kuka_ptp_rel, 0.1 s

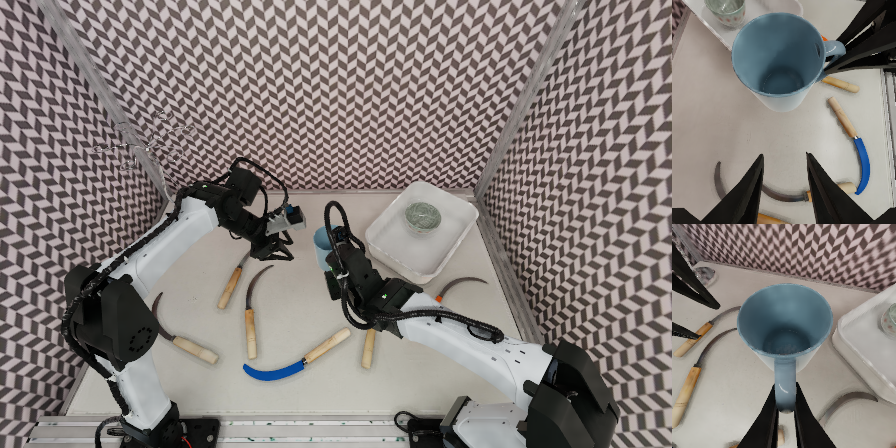R joints 46 80 56 -17 21 16, 322 -61 185, 74 26 -63, 34 -94 1, 14. L joints -20 111 103 -64 35 56, 370 66 191, 3 -62 -78, -99 -12 6, 45. Camera -42 -57 798, 63 1 -78, 0 -100 -1

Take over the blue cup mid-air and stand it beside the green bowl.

R: PTP_REL {A1 -3.17, A2 -0.44, A3 -0.39, A4 0.41, A5 -3.33, A6 -2.71}
R: GRIP(0.0)
L: PTP_REL {A1 0.57, A2 -2.07, A3 -2.66, A4 1.08, A5 -0.89, A6 -1.43}
L: GRIP(45.2)
